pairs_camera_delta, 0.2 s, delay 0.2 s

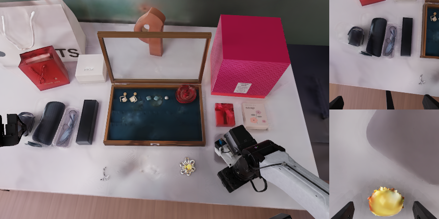R 227 225 774, -1 47 88, 87 -43 24, 73. L -382 47 552, -3 2 100, 100 -6 4, 95. Camera 807, 0 -48 -88

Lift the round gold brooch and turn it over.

R: position x=-1 y=+0 z=+10 rotation rx=+0.4 ry=+0.1 rz=+0.6 grip=-1
